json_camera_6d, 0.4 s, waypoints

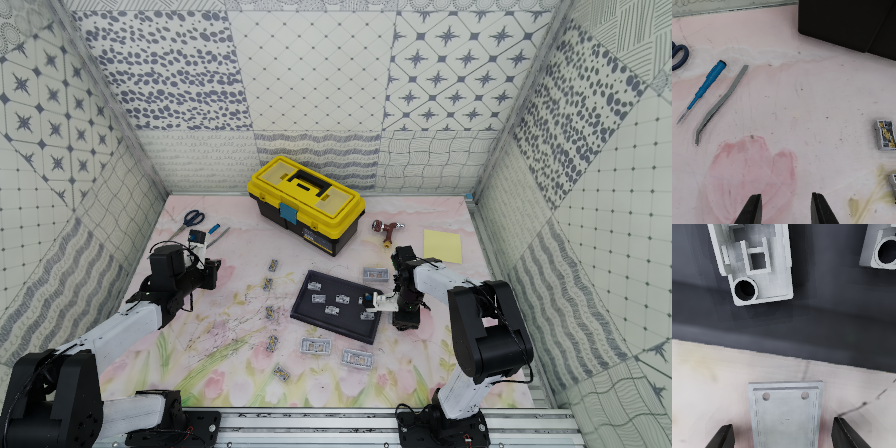R 181 262 912, -4 64 77, 13 -76 64, 54. L -340 107 895, 14 -25 96, 98 13 -11, 29. Camera 886, 0 -63 -77
{"right": {"position": [0.181, 0.262, 0.912], "rotation": [-0.991, -0.127, 0.052, 0.131, -0.758, 0.639], "gripper": 0.054}, "left": {"position": [-0.340, 0.107, 0.895], "rotation": [0.099, -0.960, -0.264, 0.985, 0.132, -0.113], "gripper": 0.029}}

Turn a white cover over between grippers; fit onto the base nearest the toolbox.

{"right": {"position": [0.149, 0.235, 0.886], "rotation": [-0.912, -0.338, 0.231, 0.408, -0.698, 0.589], "gripper": 0.054}, "left": {"position": [-0.340, 0.106, 0.895], "rotation": [0.099, -0.959, -0.264, 0.985, 0.132, -0.112], "gripper": 0.029}}
